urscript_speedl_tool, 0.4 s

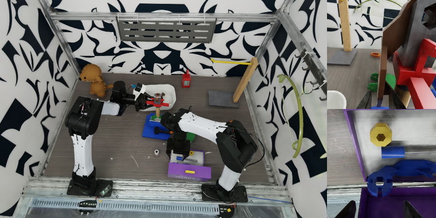R 63 840 302, -5 94 -35, 99 0 -13, 55. L -43 748 554, 99 1 -15, -14 -4 -99, 24. Camera 925, 0 82 57, 100 0 0

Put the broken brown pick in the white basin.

speedl(in_tool([0.007, -0.010, 0.094, 0.02, 0.05, -0.02]), a=5) # right
rq_move(96) # right
speedl(in_tool([0.011, -0.001, 0.001, 0.03, 0.01, 0.01]), a=5) # left
rq_move(255) # left
